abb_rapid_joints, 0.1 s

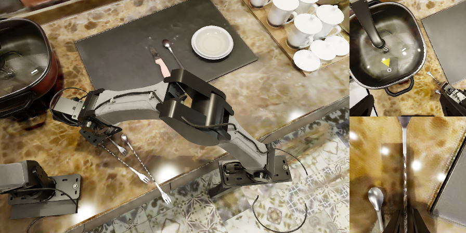R joints 72 130 99 -43 8 27, 167 153 14, 21 20 -96, 69 -72 0, 18. L joints 12 77 100 -85 6 12, 277 355 315, 46 1 -89, -2 -100 -2, 92. Camera -107 -54 713, 40 -4 -91, -9 -100 0
T_ROB_R: MoveAbsJ [72.5,130.1,98.8,-43.3,8.4,27.3], vmax, fine, tool0;
T_ROB_R: g_MoveTo 18.0;
T_ROB_L: MoveAbsJ [11.9,77.4,99.8,-84.9,5.7,12.0], vmax, fine, tool0;
T_ROB_L: g_MoveTo 92.0;

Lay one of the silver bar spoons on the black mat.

T_ROB_R: MoveAbsJ [72.8,130.4,98.6,-43.3,8.7,27.4], vmax, fine, tool0;
T_ROB_R: g_MoveTo 0.0;
